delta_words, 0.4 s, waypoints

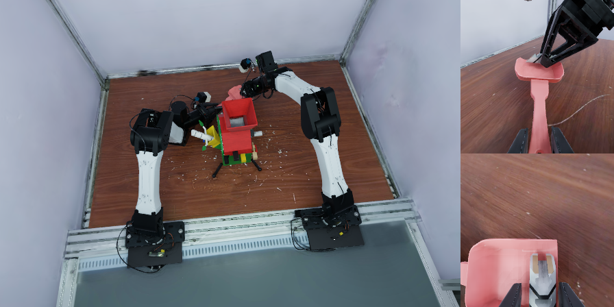R 46 878 753, -51 78 37, 77 22 60, 30. L -74 895 683, 81 13 58, 58 -2 -81, 18. Camera 936, -2 89 46, 100 2 0

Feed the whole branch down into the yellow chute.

R right 2 up 6 away 3 tipaway 1 close 3 L up 1 tipaway 0 close 18
